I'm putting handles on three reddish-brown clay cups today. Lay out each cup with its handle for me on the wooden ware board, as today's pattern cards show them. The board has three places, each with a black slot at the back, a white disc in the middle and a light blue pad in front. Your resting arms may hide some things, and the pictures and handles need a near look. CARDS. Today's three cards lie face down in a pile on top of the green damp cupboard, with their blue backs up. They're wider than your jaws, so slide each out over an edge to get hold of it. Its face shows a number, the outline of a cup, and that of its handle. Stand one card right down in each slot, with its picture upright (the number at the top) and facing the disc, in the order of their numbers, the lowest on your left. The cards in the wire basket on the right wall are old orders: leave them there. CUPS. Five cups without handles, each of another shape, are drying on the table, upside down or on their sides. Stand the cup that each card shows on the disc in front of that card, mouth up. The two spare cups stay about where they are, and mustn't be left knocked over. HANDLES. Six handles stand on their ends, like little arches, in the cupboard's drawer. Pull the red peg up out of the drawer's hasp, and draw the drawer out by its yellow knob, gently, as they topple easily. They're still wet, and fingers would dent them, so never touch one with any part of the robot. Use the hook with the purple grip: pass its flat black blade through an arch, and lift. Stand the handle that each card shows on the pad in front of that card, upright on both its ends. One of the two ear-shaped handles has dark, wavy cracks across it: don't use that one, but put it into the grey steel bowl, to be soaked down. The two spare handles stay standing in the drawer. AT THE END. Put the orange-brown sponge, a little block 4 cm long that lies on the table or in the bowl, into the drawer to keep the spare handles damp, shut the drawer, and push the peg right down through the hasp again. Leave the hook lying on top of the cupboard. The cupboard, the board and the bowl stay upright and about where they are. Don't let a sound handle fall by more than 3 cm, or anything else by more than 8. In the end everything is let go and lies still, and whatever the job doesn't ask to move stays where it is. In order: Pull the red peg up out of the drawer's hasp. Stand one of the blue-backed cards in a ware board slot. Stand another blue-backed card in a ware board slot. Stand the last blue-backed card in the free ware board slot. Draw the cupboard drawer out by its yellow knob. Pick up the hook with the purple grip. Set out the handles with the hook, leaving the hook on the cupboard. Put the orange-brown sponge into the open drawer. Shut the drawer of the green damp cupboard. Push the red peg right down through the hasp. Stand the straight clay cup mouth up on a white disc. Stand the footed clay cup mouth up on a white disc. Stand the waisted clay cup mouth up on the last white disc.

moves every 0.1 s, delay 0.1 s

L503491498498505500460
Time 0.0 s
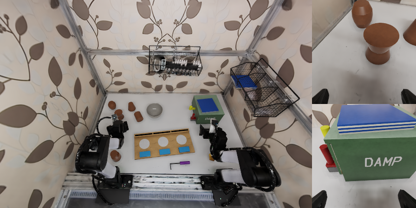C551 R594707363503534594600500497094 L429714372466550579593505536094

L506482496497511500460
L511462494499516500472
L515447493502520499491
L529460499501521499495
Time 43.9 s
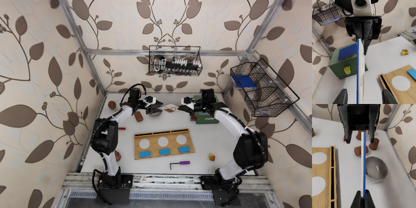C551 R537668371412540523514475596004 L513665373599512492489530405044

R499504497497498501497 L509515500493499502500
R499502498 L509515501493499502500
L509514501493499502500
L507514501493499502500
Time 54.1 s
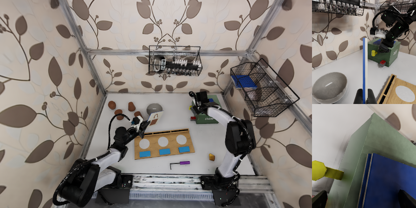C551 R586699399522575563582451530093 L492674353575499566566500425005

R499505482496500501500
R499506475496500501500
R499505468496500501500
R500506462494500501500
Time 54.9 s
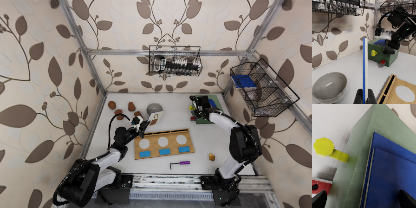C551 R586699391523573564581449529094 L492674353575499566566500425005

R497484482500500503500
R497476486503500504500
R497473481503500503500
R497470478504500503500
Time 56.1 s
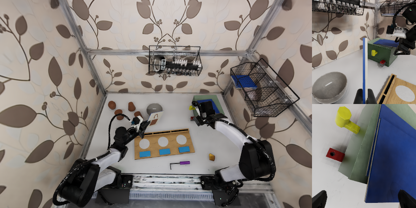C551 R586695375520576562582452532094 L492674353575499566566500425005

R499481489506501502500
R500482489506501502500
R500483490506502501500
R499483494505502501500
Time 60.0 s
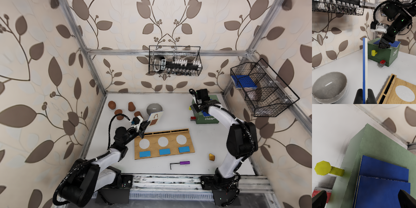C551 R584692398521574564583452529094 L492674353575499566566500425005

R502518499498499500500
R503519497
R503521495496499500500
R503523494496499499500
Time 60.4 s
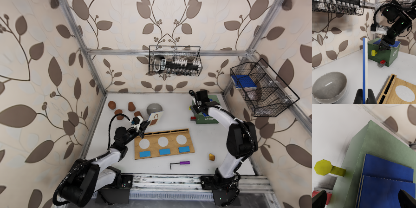C551 R584694398521574564583452529094 L492674353575499566566500425005

R503522494496499499500
R503520495496499499500
R503517496497499500500
R502515498
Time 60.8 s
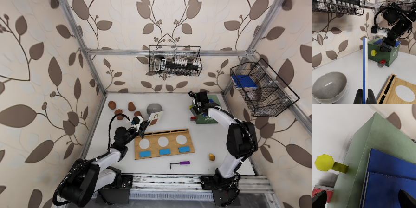C551 R584697396521575562583452530094 L492674353575499566566500425005

R502515498
R502514498
R503515498497499500500
R502513498
R502509499
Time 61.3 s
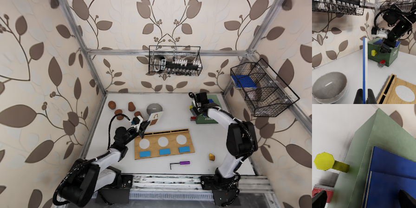C551 R585698396521576562582452530094 L492674353575499566566500425005

R501507498
R501507497
R501507496
R501507496
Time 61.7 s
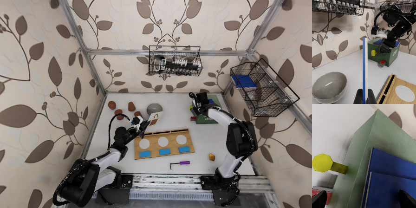C551 R585698397521575563582452530094 L492674353575499566566500425005

R501507497
R500506492
R499505488
R498505480
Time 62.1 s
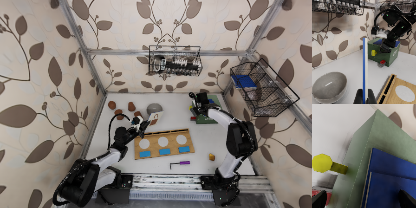C551 R585699397521575563582452530094 L492674353575499566566500425005

R497505471496500500500
R497499471497500500500
R499492475497501500500
R498484482499501501500
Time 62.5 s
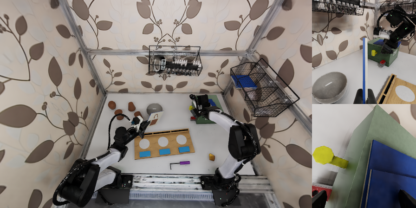C551 R586699394521573565582451529094 L492674353575499566566500425005

R497476486502501502500
R497473478503500502500
R497470471503500502500
R496470466504500501500
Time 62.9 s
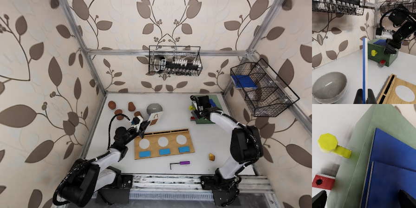C551 R586698388521576562582452531094 L492674353575499566566500425005

R495469468506500502500
R495472472507501502500
R497474480507501501500
R497475485507501501500
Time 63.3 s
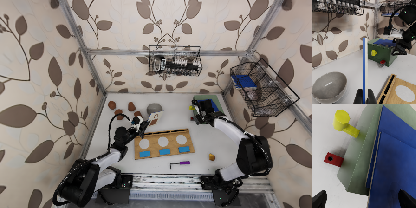C551 R586696378519577561582453532094 L492674353575499566566500425005

R498476488507502501500
R498477489507502501500
R498476490508502500500
R498476492508502500500
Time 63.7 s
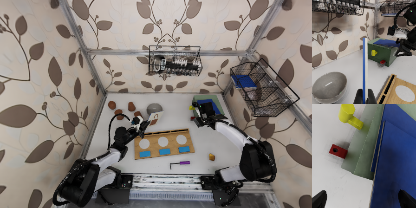C551 R586696373519577561582454533094 L492674353575499566566500425005

R499476492508502500500
R499476493508502501500
R499477493508502501500
R498477496508501501500
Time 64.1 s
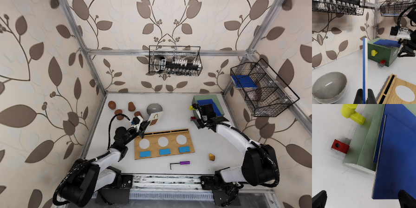C551 R586696370519577561582454532094 L492674353575499566566500425005

R498477499508501500500
R498477501507501500500
R498478502507501500500
R498477502507502500500
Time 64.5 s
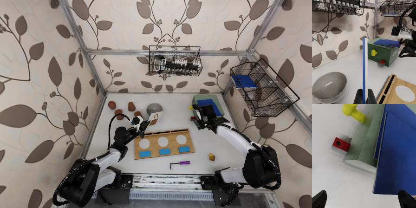C551 R586696368519577561582454533094 L492674353575499566566500425005

R498477503508501500500
R499478503507501501500
R500483504506501501500
R500489504504501501500
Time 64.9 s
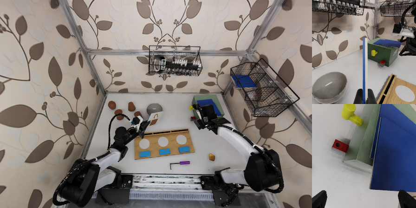C551 R585692368520575564582452531094 L492674353575499566566500425005

R499494504
R499496504
R499497503
R499499502
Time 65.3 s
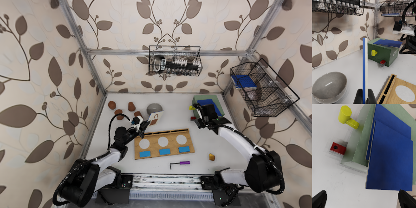C551 R586690369520573565583452529094 L492674353575499566566500425005

hold
hold
hold
hold
hold
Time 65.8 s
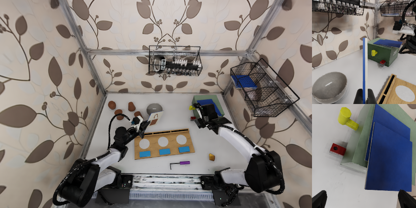C551 R585690369520573565583452528094 L492674353575499566566500425005

hold
hold
hold
R500496505504496499479
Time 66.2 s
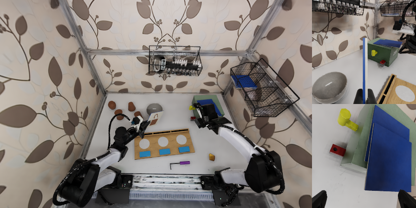C551 R585690369520573566583452528094 L492674353575499566566500425005

R501492511508491498479
R505491510512486494489
R508494505514482491500
R511495501516481488500
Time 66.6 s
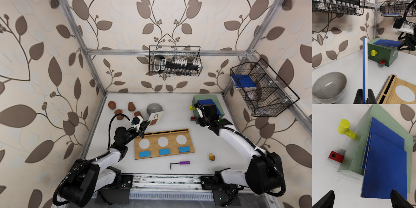C551 R586688372516567573580448530073 L492674353575499566566500425005

R509493502518479486500
R508491503519478485500
R508490503520477485500
R507489502520477485500
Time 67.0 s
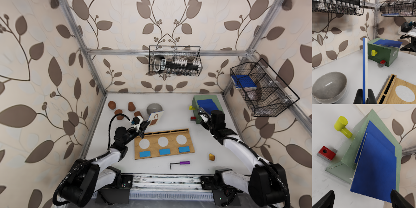C551 R591688370510554583568435534073 L492674353575499566566500425005

R506489501521476484500
R504495502519476484500
R504501502517475485500
R503500500517475485500
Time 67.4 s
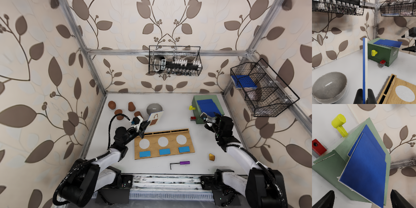C551 R596689370501540592552422534073 L492674353575499566566500425005

R502498498518474485500
R500495496520474484500
R499494495521474484500
R499495493520474484500
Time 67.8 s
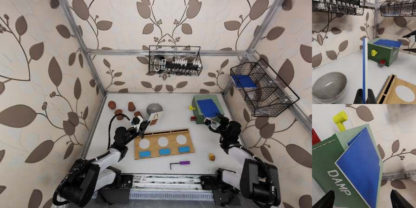C551 R602691370488528595536412530073 L492674353575499566566500425005

R499495491520474484500
R501491493521475483500
R502488495522475482500
R501492497521475483500
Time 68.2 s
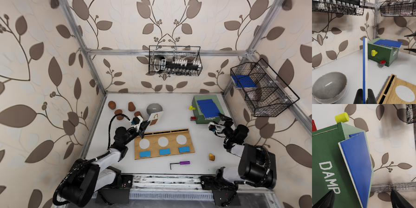C551 R606691369473515595520404521073 L492674353575499566566500425005

R500492500521476483500
R496498505517479486500
R493503507513483490500
R492506508509487493500
